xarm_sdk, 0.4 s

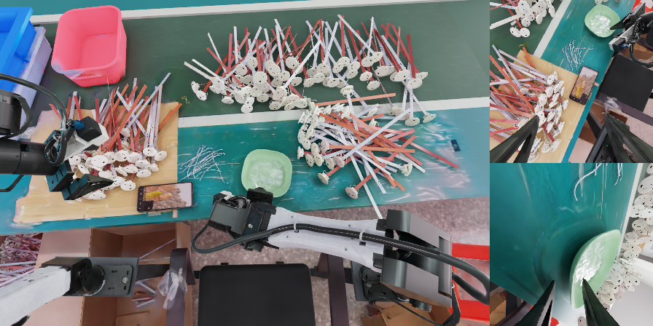R 221 -33 29, 63 -10 -77, 76 -14 63, 35. L 239 321 218, 25 -46 -85, -86 -50 1, 91. Camera 49 3 708, 37 1 -93, 2 -100 0
right.set_servo_cartesian([221.4, -33.4, 28.5, 140.6, -0.6, 80.1])
right.set_gripper_position(321)
left.set_servo_cartesian([238.7, 320.6, 218.2, 179.1, -31.4, -59.4])
left.set_gripper_position(840)

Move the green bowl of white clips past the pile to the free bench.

right.set_servo_cartesian([224.6, -42.1, 23.5, 141.2, 0.8, 79.1])
right.set_gripper_position(317)
left.set_servo_cartesian([238.5, 320.6, 218.2, 179.2, -31.4, -59.3])
left.set_gripper_position(850)
